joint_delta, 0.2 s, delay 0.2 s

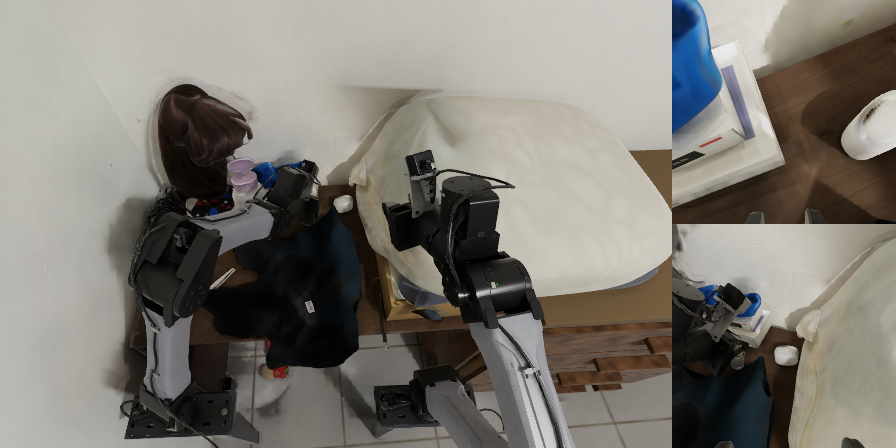R joints 9 50 68 -45 -8 -5, 276 -179 346, 84 28 -47, 32 -95 0, 49. L joints -29 119 78 -2 -2 -5, 485 -9 74, 66 -31 -68, -42 -91 2, 21. Camera -95 -48 849, 55 -3 -83, -4 -100 1

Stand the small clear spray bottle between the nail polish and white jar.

R500500500500500500501 L497524490623479475486
